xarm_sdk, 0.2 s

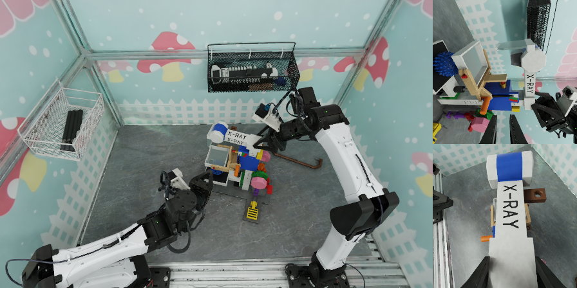R 354 -100 330, 21 72 -66, 93 -35 -10, 49. L 255 67 275, 91 -39 -15, 8 -20 98, 17. Camera -121 48 892, 63 -1 -77, -1 -100 0
right.set_servo_cartesian([354.4, -99.6, 329.7, -171.8, -47.9, 63.1])
right.set_gripper_position(437)
left.set_servo_cartesian([254.6, 67.3, 275.4, 98.9, -8.5, 65.6])
left.set_gripper_position(152)

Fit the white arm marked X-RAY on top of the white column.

right.set_servo_cartesian([372.0, -125.5, 314.0, -166.3, -46.3, 52.6])
right.set_gripper_position(315)
left.set_servo_cartesian([254.5, 67.5, 275.5, 98.8, -8.5, 65.6])
left.set_gripper_position(153)
